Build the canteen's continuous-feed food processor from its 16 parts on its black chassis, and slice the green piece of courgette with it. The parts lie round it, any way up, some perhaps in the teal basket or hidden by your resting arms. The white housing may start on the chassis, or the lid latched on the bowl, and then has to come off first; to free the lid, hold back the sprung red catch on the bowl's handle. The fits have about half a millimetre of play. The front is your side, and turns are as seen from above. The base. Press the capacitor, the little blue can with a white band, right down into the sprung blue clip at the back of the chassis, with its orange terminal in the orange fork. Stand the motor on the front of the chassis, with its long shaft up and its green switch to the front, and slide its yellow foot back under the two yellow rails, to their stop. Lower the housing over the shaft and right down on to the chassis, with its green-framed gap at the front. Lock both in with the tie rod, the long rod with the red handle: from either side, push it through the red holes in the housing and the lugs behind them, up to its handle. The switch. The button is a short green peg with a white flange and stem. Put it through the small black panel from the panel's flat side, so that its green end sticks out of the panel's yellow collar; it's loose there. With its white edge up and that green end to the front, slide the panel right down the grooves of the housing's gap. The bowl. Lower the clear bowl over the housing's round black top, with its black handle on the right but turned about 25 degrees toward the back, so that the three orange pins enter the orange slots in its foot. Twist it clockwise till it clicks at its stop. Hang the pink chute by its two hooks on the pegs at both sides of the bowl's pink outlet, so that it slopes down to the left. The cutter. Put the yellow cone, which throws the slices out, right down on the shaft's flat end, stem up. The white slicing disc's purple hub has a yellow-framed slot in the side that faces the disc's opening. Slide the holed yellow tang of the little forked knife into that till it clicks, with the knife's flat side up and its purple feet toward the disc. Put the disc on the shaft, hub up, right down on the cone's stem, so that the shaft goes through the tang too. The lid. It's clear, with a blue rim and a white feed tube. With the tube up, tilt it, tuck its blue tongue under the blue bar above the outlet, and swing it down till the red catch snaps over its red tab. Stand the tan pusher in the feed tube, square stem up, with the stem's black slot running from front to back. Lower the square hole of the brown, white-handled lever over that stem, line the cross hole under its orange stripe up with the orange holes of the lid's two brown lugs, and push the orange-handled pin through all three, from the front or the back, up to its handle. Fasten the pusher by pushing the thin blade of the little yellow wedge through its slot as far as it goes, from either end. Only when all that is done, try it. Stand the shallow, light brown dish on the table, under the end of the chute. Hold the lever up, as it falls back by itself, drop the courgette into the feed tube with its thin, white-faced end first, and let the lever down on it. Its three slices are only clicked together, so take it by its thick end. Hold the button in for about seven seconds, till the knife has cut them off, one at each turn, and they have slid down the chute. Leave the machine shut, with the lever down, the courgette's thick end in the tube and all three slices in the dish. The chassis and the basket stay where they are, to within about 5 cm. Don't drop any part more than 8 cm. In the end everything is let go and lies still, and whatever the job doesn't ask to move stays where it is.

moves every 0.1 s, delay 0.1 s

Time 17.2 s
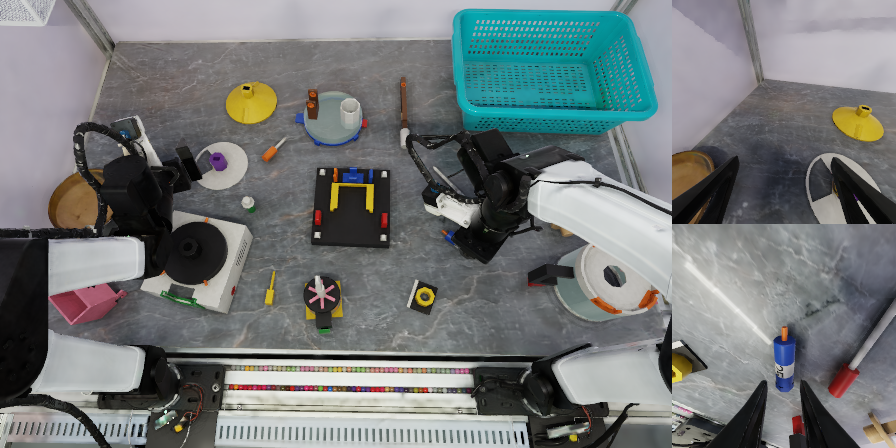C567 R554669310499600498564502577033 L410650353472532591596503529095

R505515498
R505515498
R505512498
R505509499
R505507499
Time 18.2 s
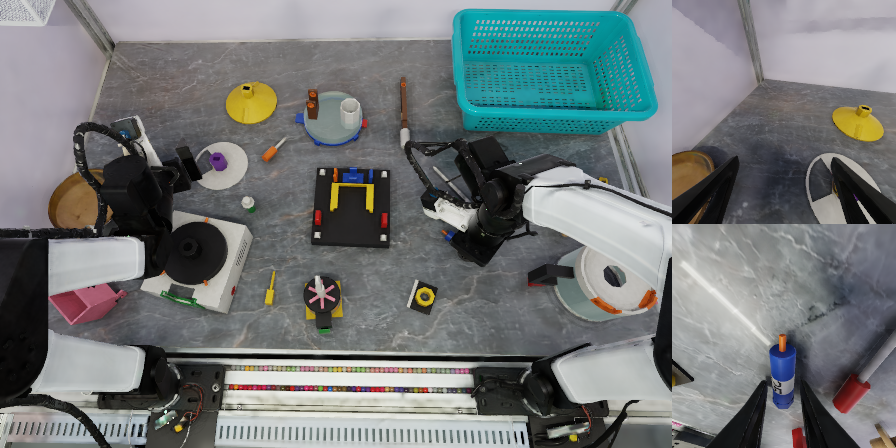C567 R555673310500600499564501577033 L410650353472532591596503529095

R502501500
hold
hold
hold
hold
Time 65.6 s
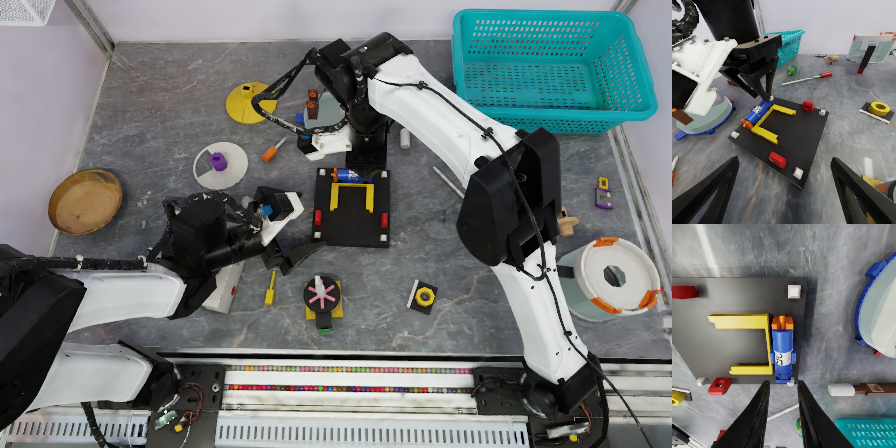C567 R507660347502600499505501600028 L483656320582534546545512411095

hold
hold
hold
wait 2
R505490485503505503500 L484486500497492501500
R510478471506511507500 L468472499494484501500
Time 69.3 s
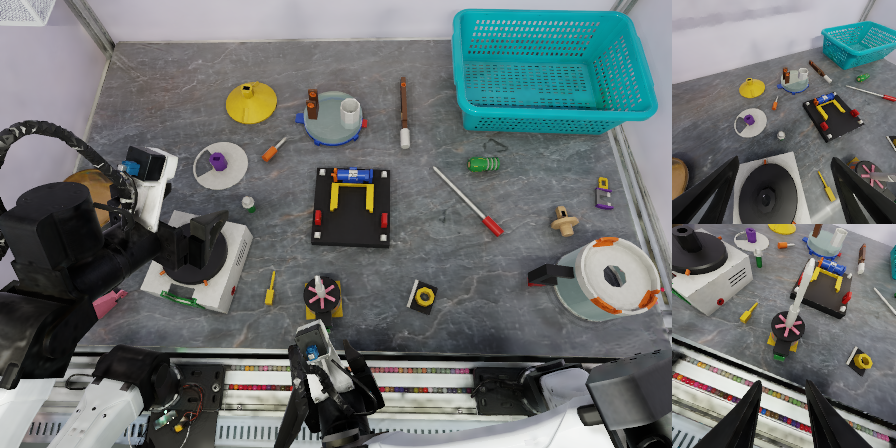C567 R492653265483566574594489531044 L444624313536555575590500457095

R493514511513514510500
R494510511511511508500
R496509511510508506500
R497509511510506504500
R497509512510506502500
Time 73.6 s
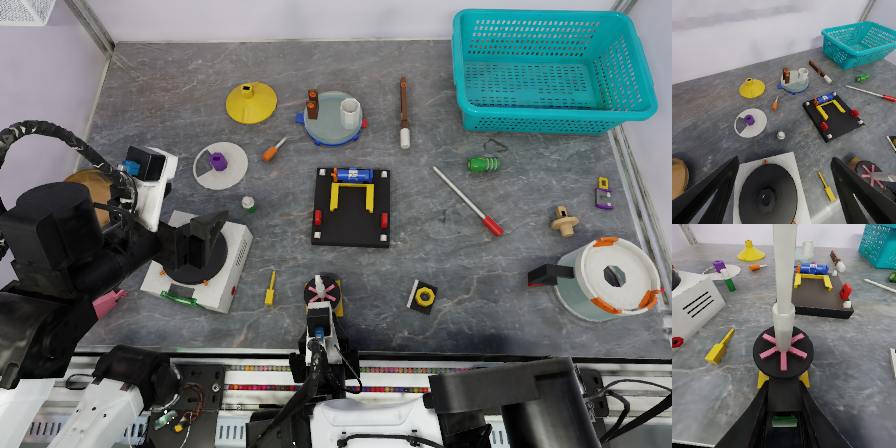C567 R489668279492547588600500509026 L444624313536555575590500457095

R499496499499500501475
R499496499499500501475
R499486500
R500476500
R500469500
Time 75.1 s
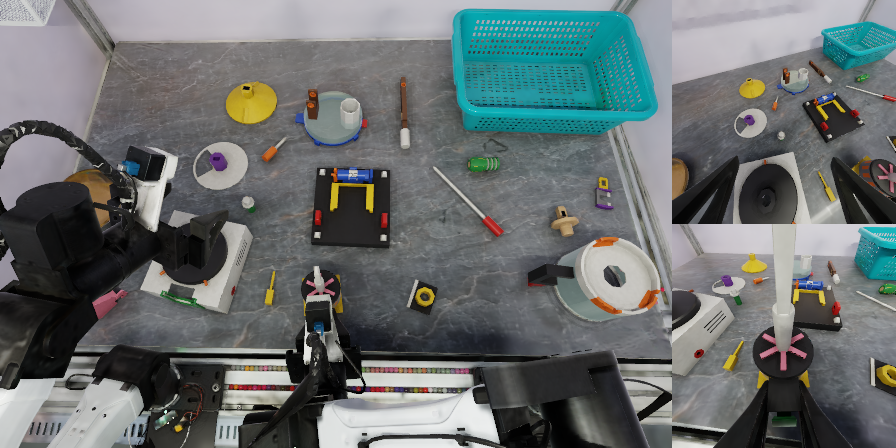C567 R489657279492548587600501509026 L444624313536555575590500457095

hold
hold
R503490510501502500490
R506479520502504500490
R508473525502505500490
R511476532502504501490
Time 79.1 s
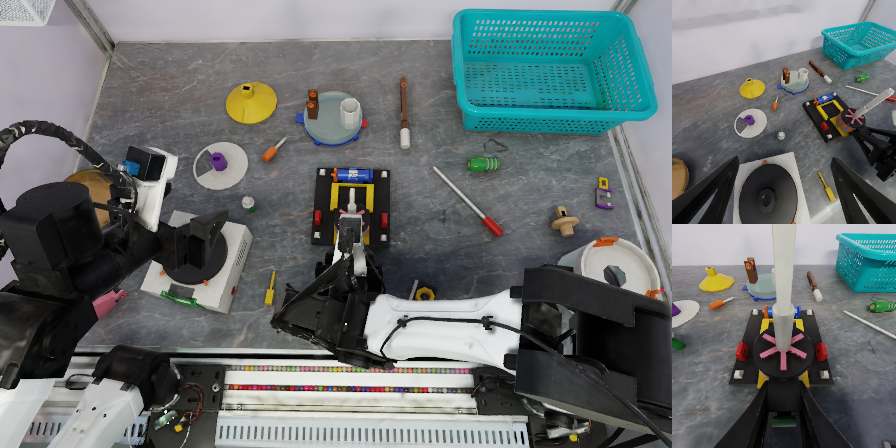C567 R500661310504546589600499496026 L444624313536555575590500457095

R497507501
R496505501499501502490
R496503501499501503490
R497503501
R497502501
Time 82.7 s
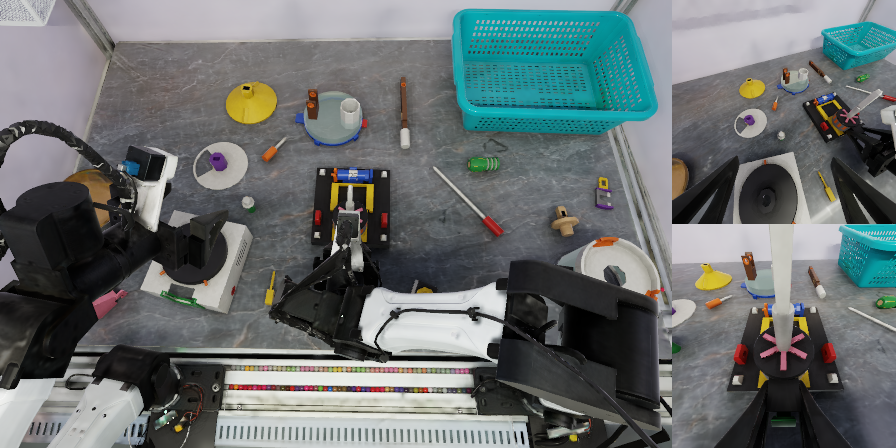C567 R499663312504547588600501494026 L444624313536555575590500457095

R502500507
R502500507
R502500507
R502501506
R502500506
R502500506
R502500506
R502500506
R502500505502501499490
R501500505
R500500505
R500498505
R500497505
R502497505
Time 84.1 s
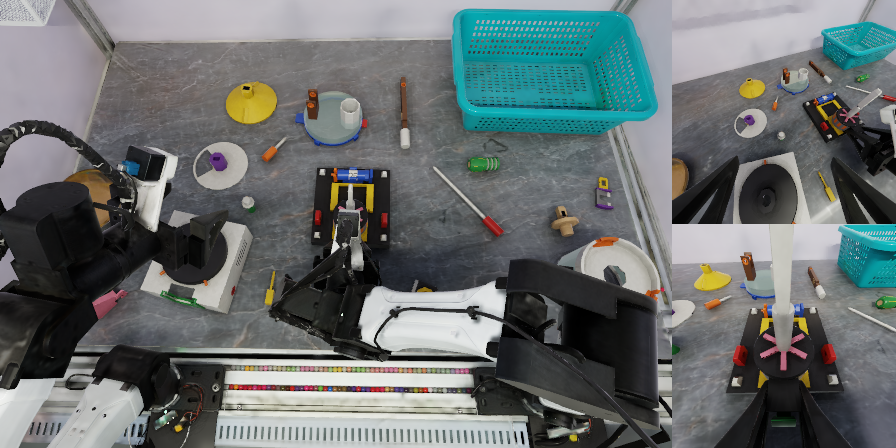C567 R499663313505547588600501494026 L444624313536555575590500457095

R503497505
R504498505
R505499505
R503500505
R502501505
R500500504
R499500504
R499498504
R500496504
R501497504
R502499504
R502499505
R502499504
R502499504
R502499504
R502499504
R502499504
R502499504
R502499503
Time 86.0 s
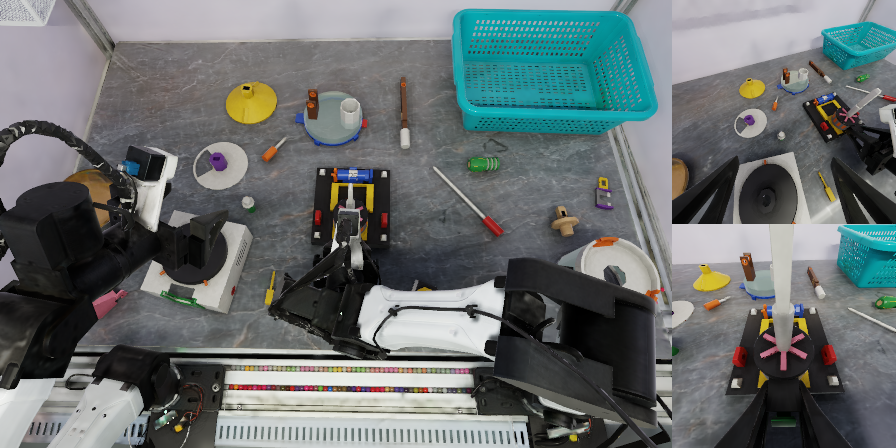C567 R499663313505547588600501493026 L444624313536555575590500457095

R502499503501499499490
R502500504
R502500503500498499490
R502501503500497500490
R502501505
R502500507
R502500510
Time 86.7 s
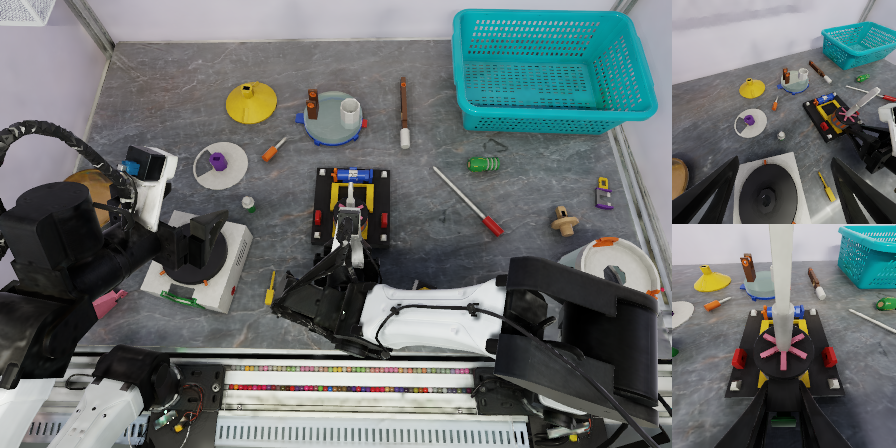C567 R499663314505547588600501494026 L444624313536555575590500457095

R502500512
R502500509
R501501504
hold
hold
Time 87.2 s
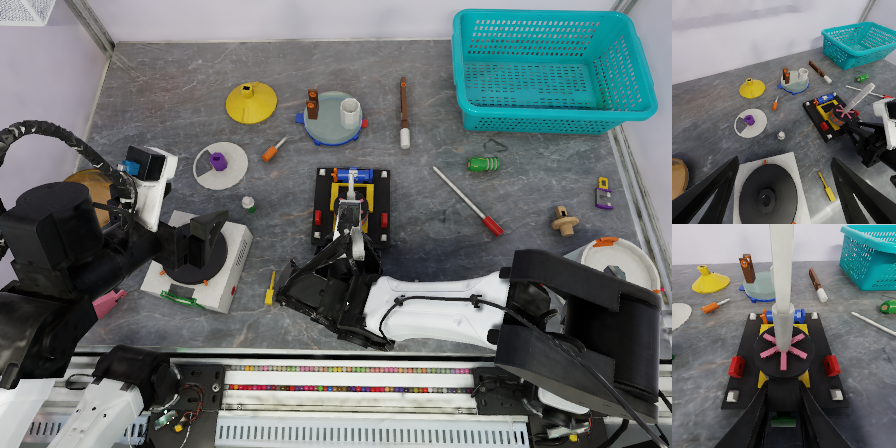C567 R500663317504547588600501495026 L444624313536555575590500457095

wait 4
R502500505
R502500509
R502500512
R501500513
R501501513
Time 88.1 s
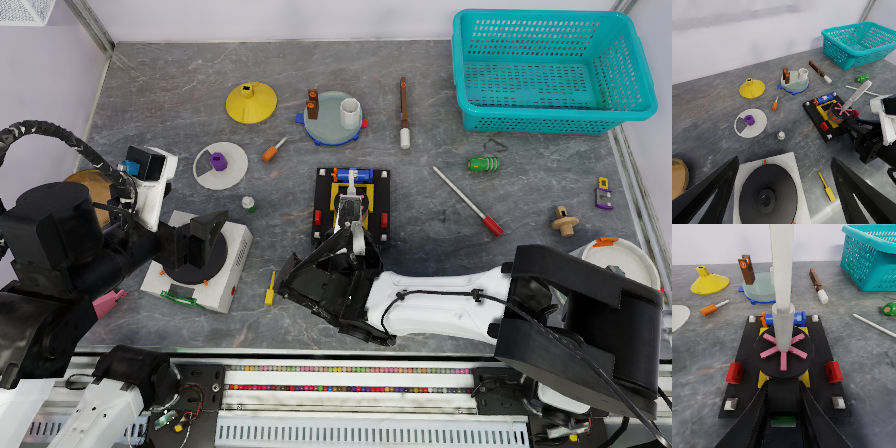C567 R500663319504548588600501495026 L444624313536555575590500457095

R501501512
R501501509
R501501508
R501501508
R501500509
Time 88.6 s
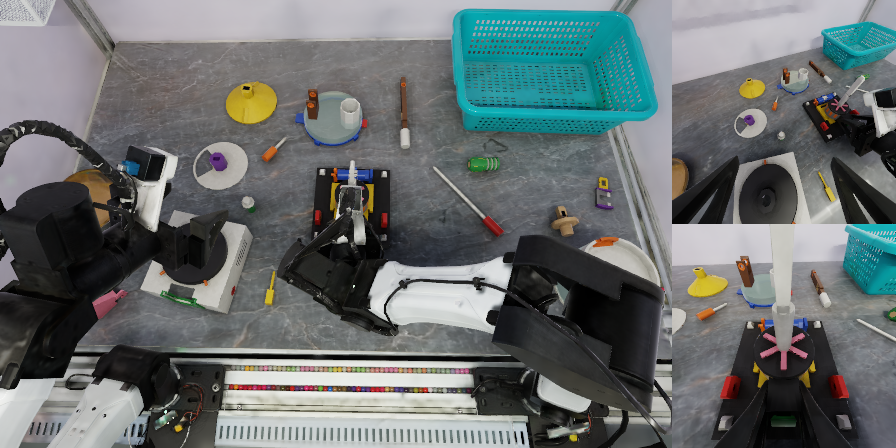C567 R500663323504548588600501495026 L444624313536555575590500457095

R501499508
R501498508502500500490
R502498506
R501498505
R501498505
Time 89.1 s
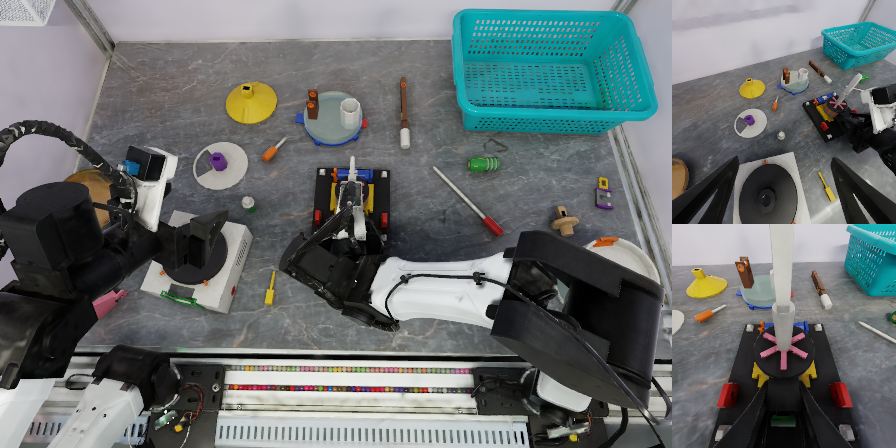C567 R500663325503548587600501495026 L444624313536555575590500457095

R501498505
R501498505
R501498505
R501499505
R501498505
R501498503502500500514 L485500500499493500500
R500498501502500500514 L471500501497485500500
R500495494502500500512 L459500500496480501500
R503488488503501498500 L456501497494478501500
R505482483504501498500 L455501496494477500500
R505478479505501497500 L455503495493477500500
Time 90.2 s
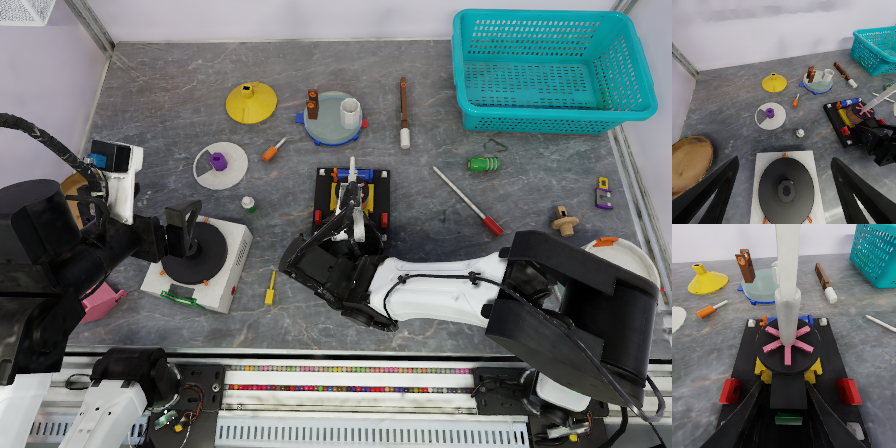C567 R499665323501551586600504496038 L432623315520557580597499476095

R506472479506502497500 L455503495493477500500
R508468480507503498500 L455504495492477500500
R499462477507498498500 L458505496492478499500
R492459474508493498500 L461505495493479499500
R490460476509492498500 L468505495494483499500
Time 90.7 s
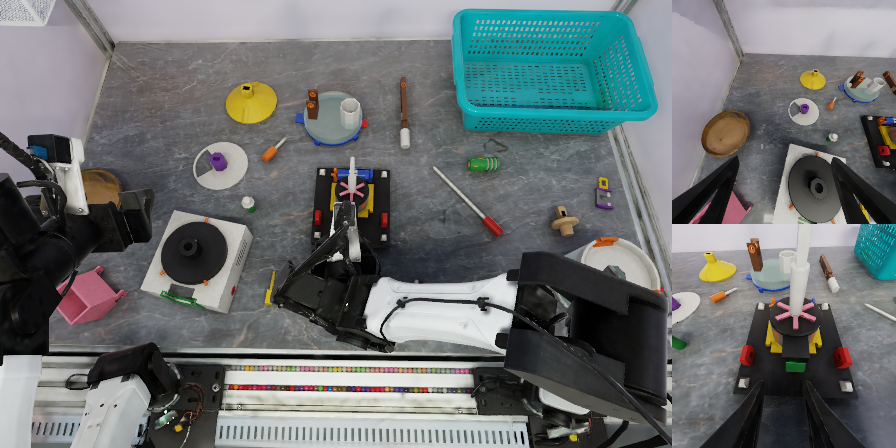C567 R496663313498554584600503501038 L414623315496561579600499506095

R483463480509492498500 L470503495495484499500
R477466483509492497500 L470502496495483499500
R473467486508492496500 L470502496495483499500
R470472486508492495512 L468502496495483499500
R469479487507492493512 L466502495495482499500
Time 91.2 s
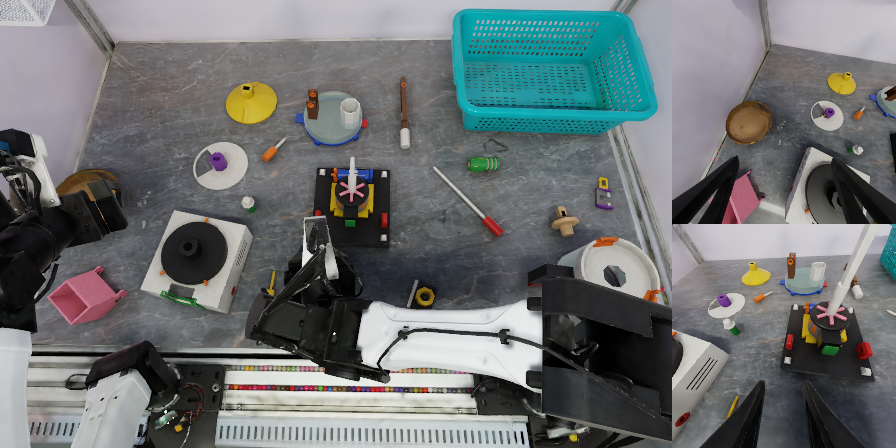C567 R484654305484552584599508514041 L402624315482565573597498526095

R471485487507492492506 L468501495496482500500
R470485488507492492500 L469500496497483500500
R468484488507491493500 L469499496497483500500
R467484490506492494500 L468496496498483500500
R465485490506491495500 L477495498499487501500
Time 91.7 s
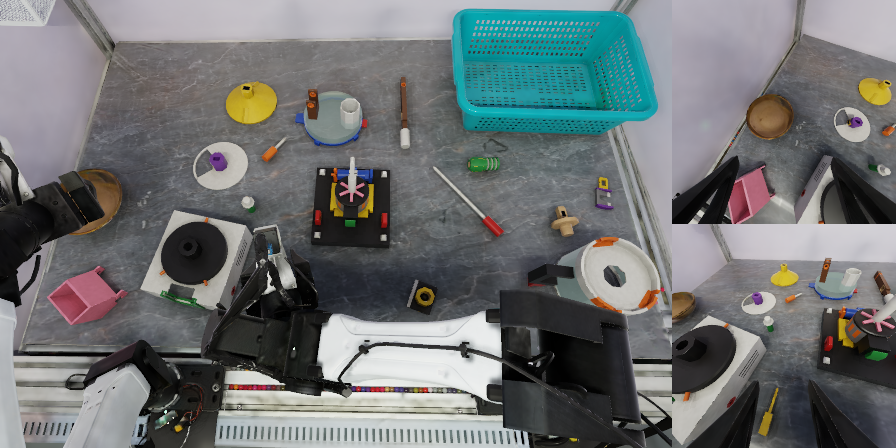C567 R468652300475551582597507525050 L390626315469570564590499544095

R464485491506491495500 L487496498500492501500
R465486491506491495500 L494497498500495501500
R464486493506490495500 L495496498500497501500
R467487495507490496500 L496497498500497501500
R471487497507491496500 L496497499500497501500
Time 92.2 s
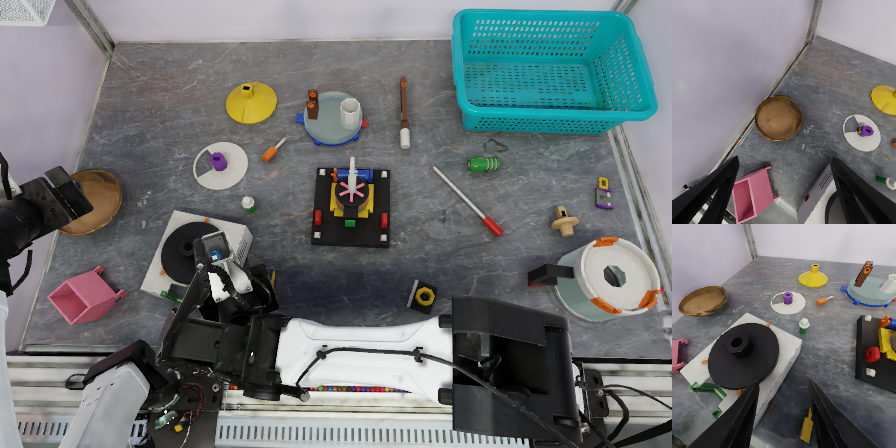C567 R452651297466552579593506536050 L387625315465571561586499550095

R476487497507493497500 L497499498
R484486498506495498500 L498499499
R487486501506495498500
R489487503506495499500
R488487505506495499500
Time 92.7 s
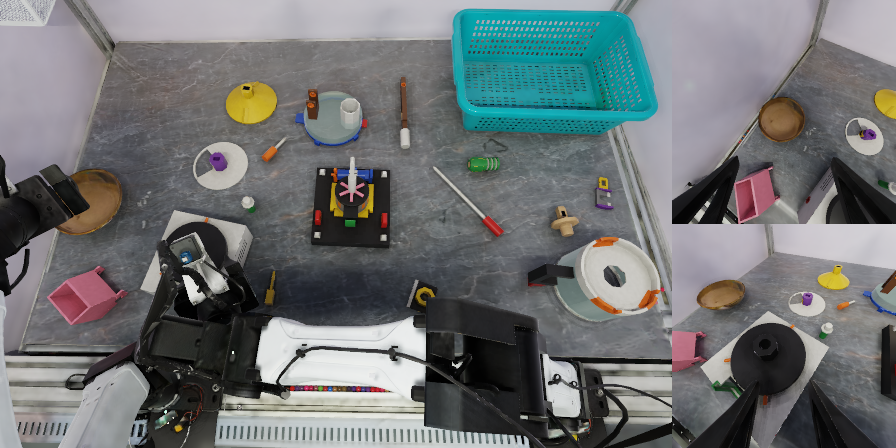C567 R443652296460552575589504545050 L386625315463570561585500553095

R490488506506496499500
R490486506506496500500
R491485508507497500500
R492485510507497501500
R493485510507498501500
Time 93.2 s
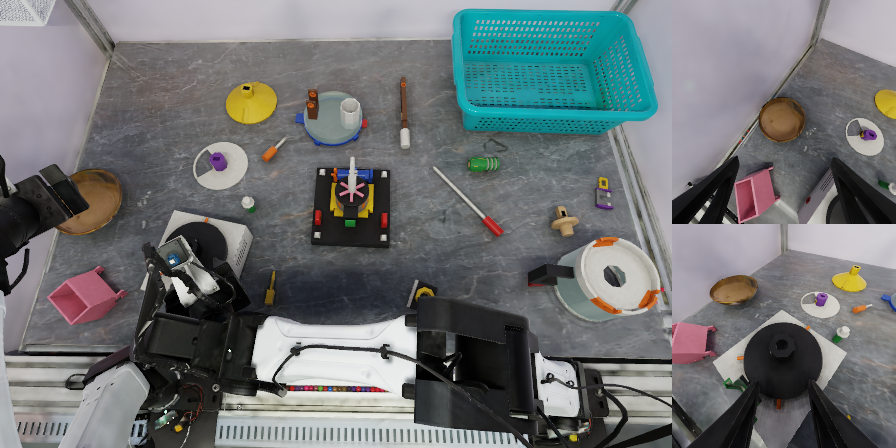C567 R439653296454553572585503552050 L386625315463570560585500553095

R495485509506499501500
R498485508506501500500
R499485507506501500500
R500485507506502501500
R502486507506502500500
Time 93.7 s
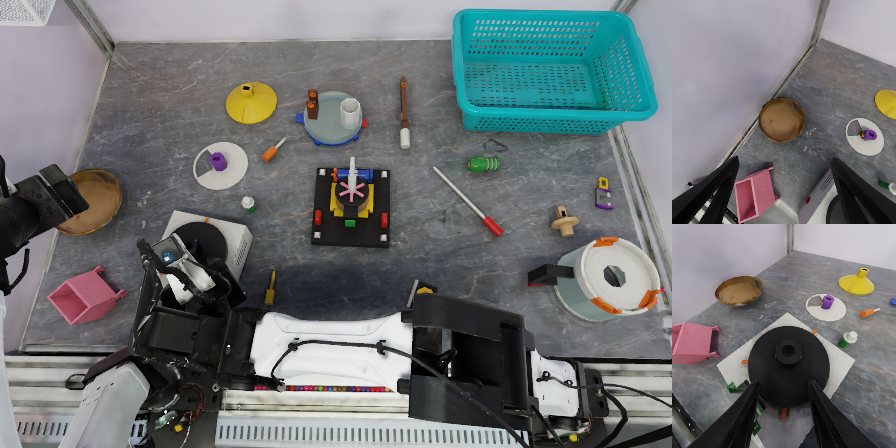C567 R437653296452553570584503555050 L386625315463570560585500553095

R502485507506502500500
R502486507506503501500
R502486507505503501500
R502488506504503502500
R501491504502502502500
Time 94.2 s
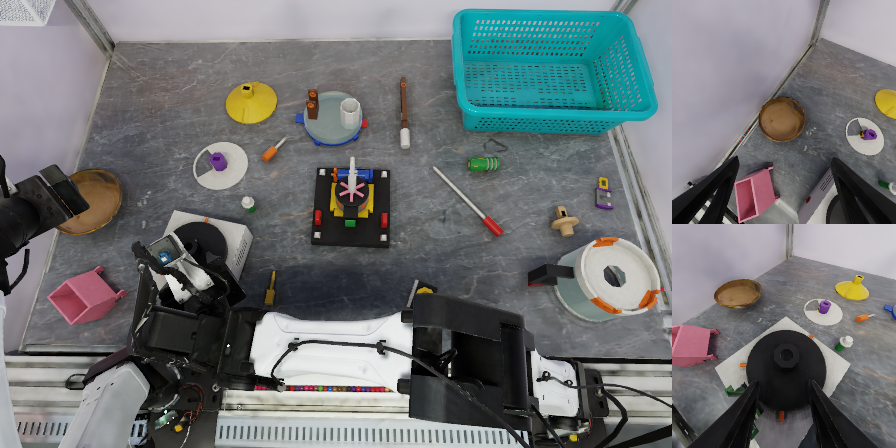C567 R437651297453550572584500554050 L386625314463571560585500553095

R501494502
R501495500
R501496499
R501497499
R500496499
R500497499
R500497499
R500497499
R500497499
R501497499
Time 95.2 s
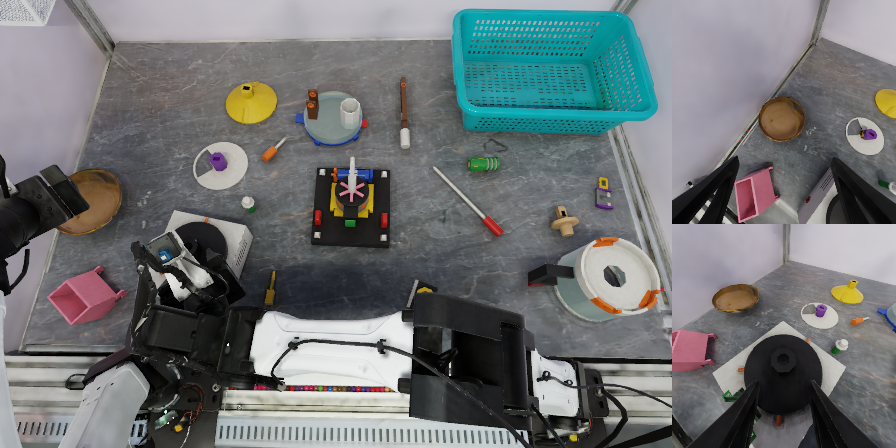C567 R437650298454549574585500553050 L386625314463571560585500553095

R500498499
hold
R501503499
R501503499
R500503499
R496507506499499499500
R493511511
R491513513
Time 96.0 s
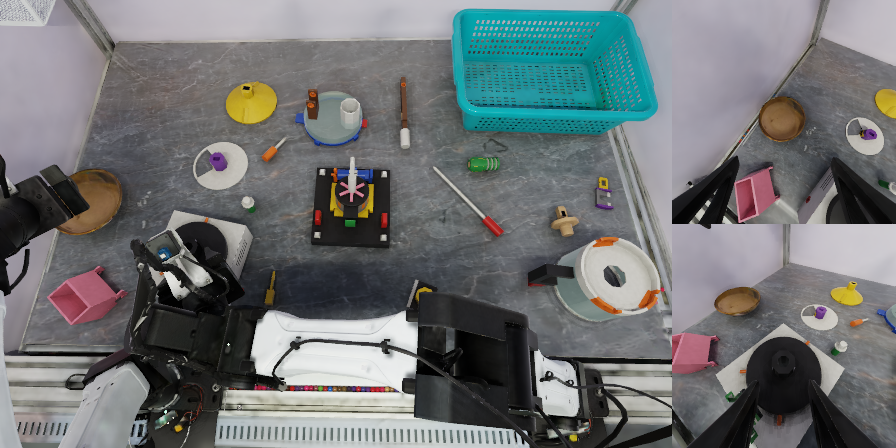C567 R437649299453548574585501553050 L386625314463571560585500553095

R488514514
R487518511499498497500
R487524508499498496500
R491526504499497495500
R492526504500498495500
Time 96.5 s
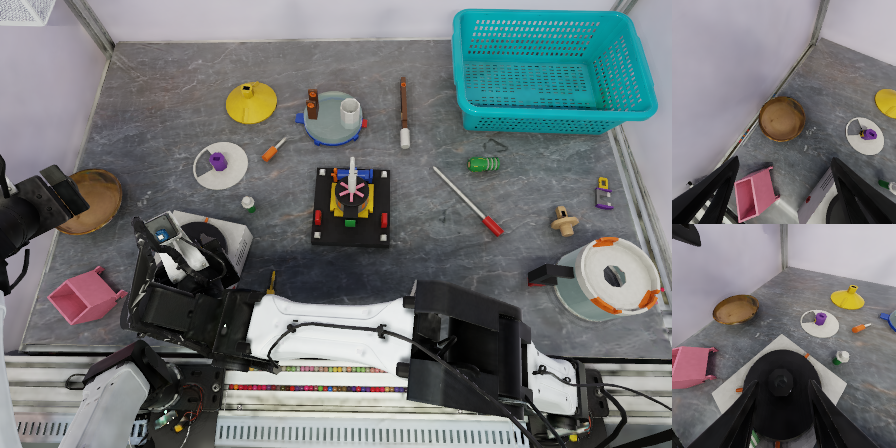C567 R435647304453548574585504552050 L386625314463571560585500553095

R492524505500498495500
R491525507500498496500
R490524508500498496500
R492523506500498496500
R492520503500498497500
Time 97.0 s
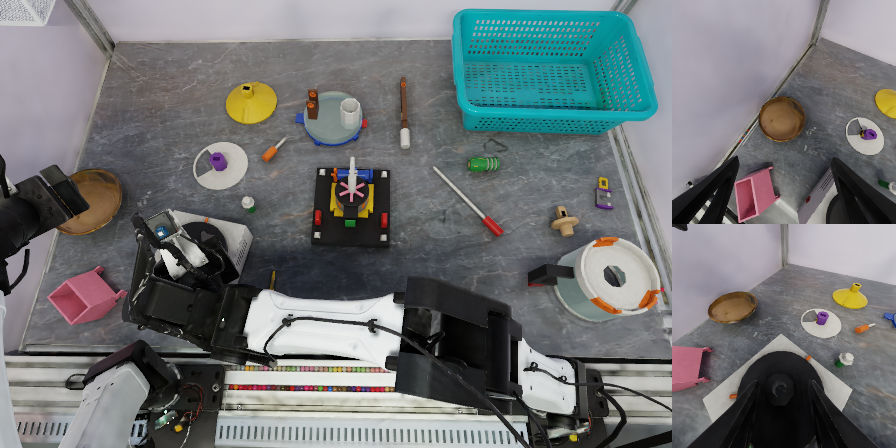C567 R434650306453548574585503552050 L386625314463571560585500553095

R493519501500498497500
R494518501500498497500
R494519501500498497500
R494519500500498497500
R496517500500499496500
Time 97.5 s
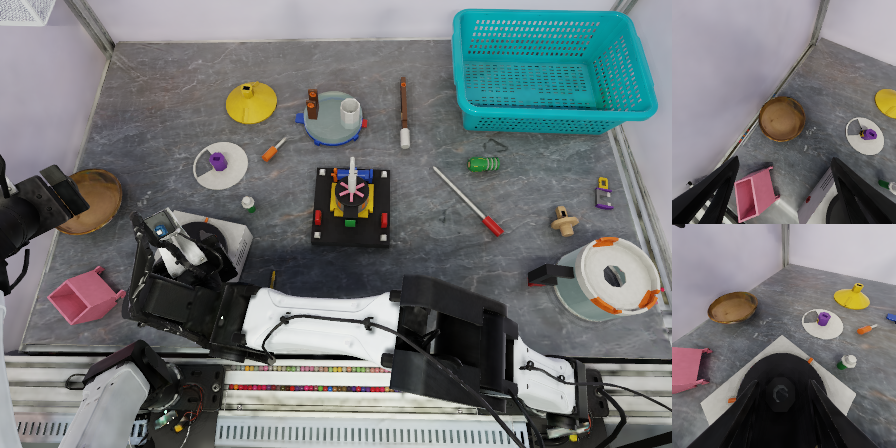C567 R433651306453548574585503553050 L386625314463571560585500553095

R498511500
R499502501
R500498500
hold
hold
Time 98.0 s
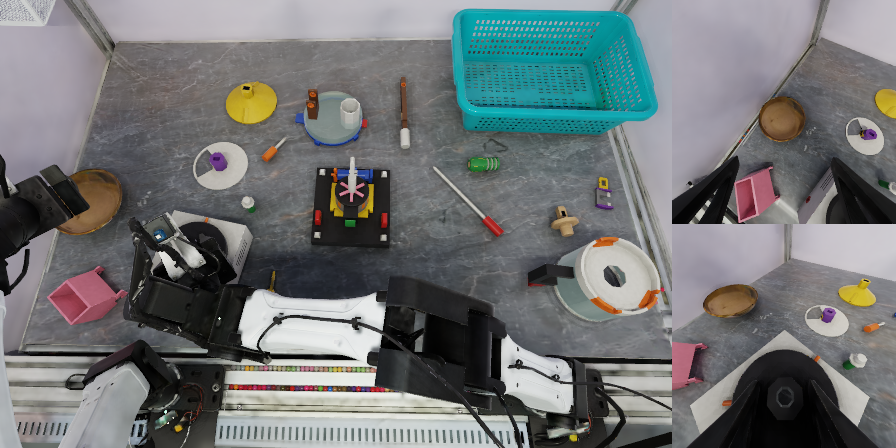C567 R432655306453549573584501554050 L386625314463571560585500553095

R502501500
hold
hold
hold
R501499500500500501460
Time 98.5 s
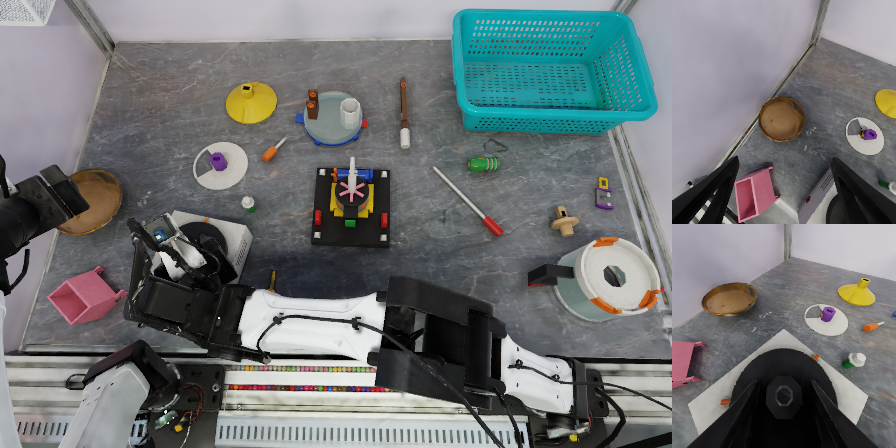C567 R432655306453550573584500554050 L386625314463571560585500553095

R500499500500500501460
R500499501500500501470
R500499500500500501471
R500499500500500501471
R500499500500500501471
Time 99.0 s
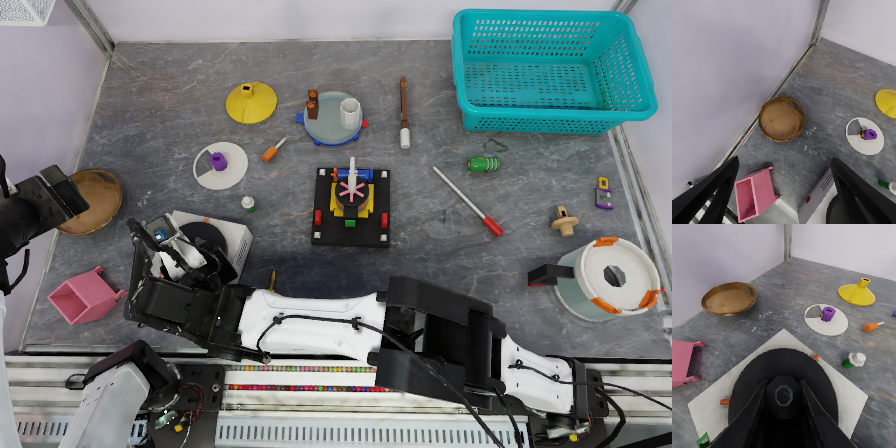C567 R432655306454550573584500554030 L386625314463571560585500553095

R500489500
R501479500
R501469500
R501460500
R500461500
R500462501500500504490
R499463501501500505490
R498463501501500506490
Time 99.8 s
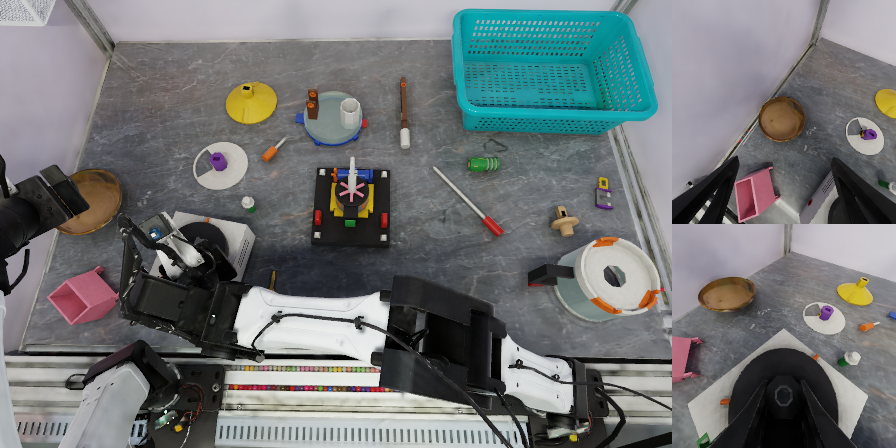C567 R433654306456553572584496554030 L386625314463571560585500553095

R497464501502501507490
R497464501502501507490
R497466502502501507490
R497473501502501506490
R498485501501501504490
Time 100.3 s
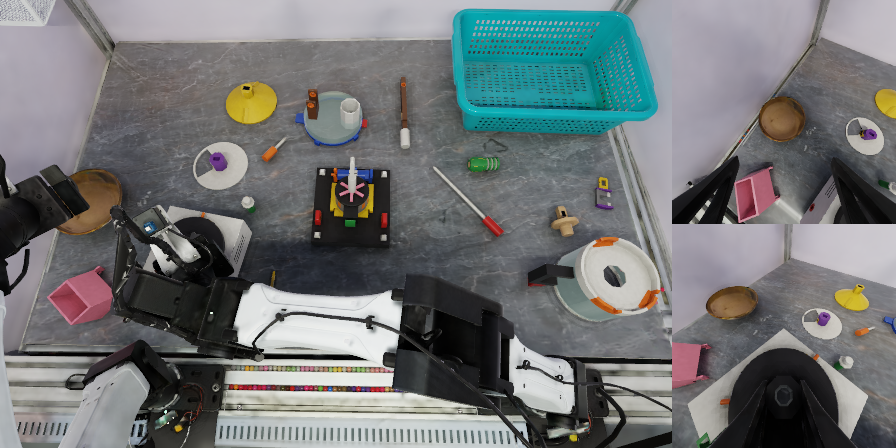C567 R432647306454552572584499554030 L386625314463571560585500553095

hold
R500507501
R501508501
R501508501
R500508501
R500508500
R500508500
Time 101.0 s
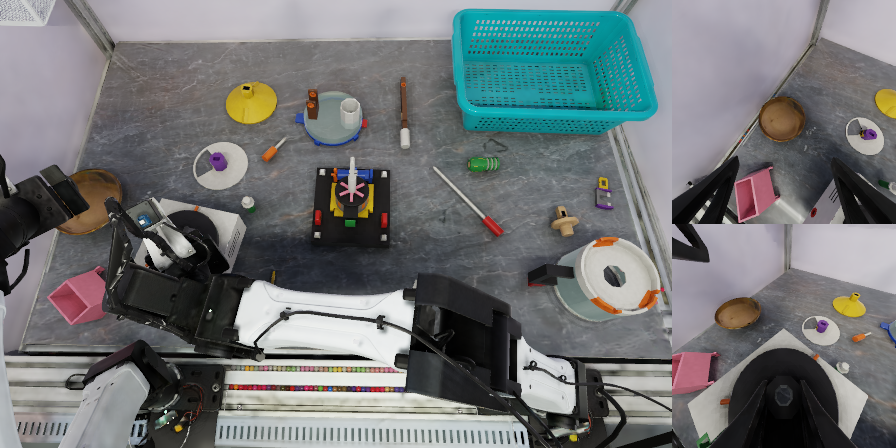C567 R432643306453549573584501554030 L386625314463571560585500553095

R500508500
R500508500
R499508499
R500508500
R500508500
R500507499
R500505499
R500503499
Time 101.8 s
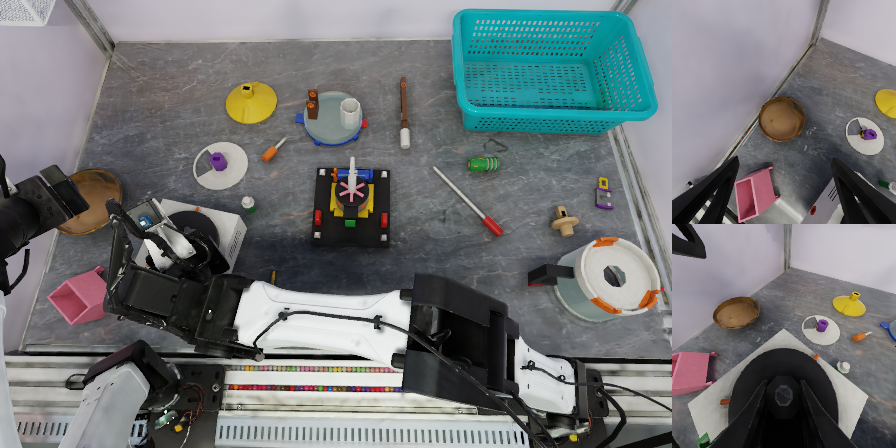C567 R432644307453549573584501554030 L386625314463571560585500553095

R501502500
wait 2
R504497497
R508492495
R512488493
R514480494
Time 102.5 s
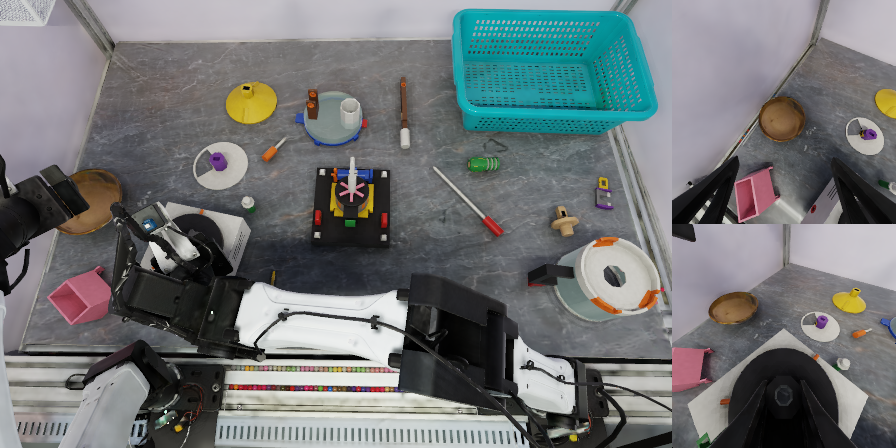C567 R433647306455551573585499553030 L386625314463571560585500553095

R515469493501499504490
R516460492502499506490
R515455491502499508490
R513456491502499508490
R513460490502499507490
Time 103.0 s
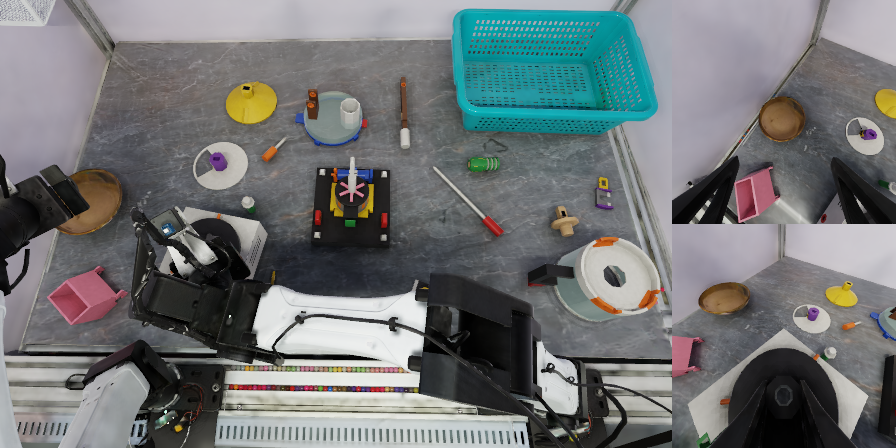C567 R440647305456553573585497553030 L386625314463571560585500553095

R514464490501499505490
R515466490501499504490
R515466491501500503490
R516466491501500503490
R516467491
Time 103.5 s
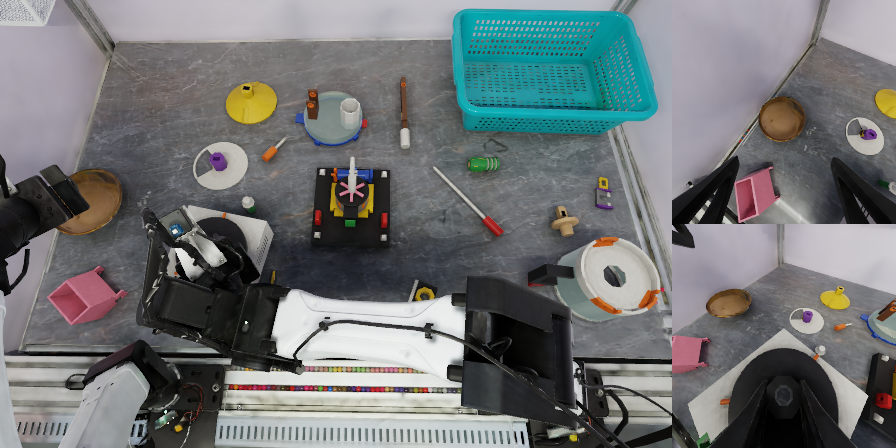C567 R444642303455551573585499553030 L386625314463571560585500553095

R518468491
R518468491
R518469491
R518470491
R520475490502499505490
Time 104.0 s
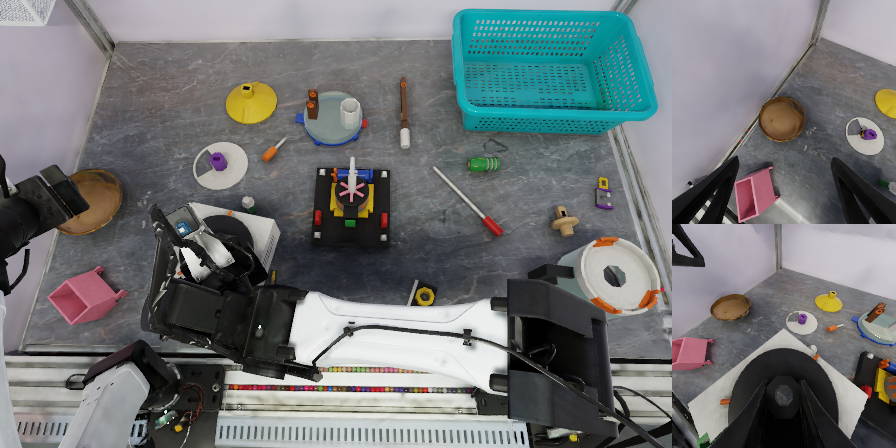C567 R449636301454550573585499553030 L386625314463571560585500553095

R522479489503499508490
R522481489503499510490
R517477491504499513490
R513473492504500515490
R513471492504500516490
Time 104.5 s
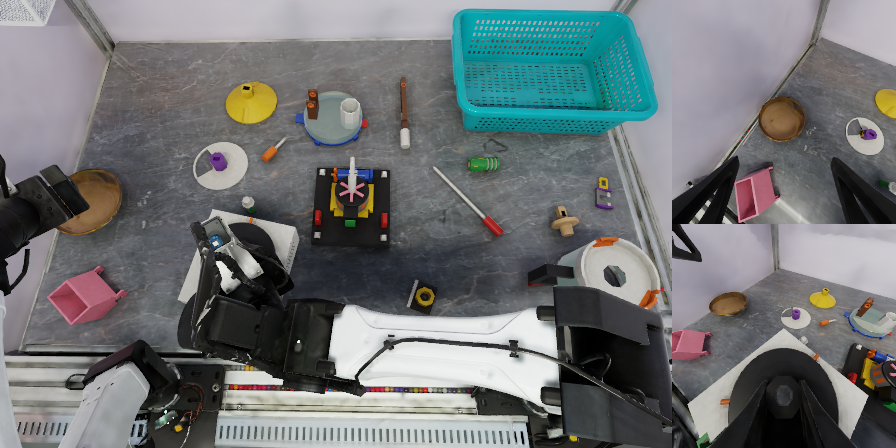C567 R458637298452548574584501554030 L386625314463571560585500553095

R513471491504500514490
R514473491504499513490
R514474491505499515490
R515475492506499518490
R511476493504499514490 L506503501501504500500
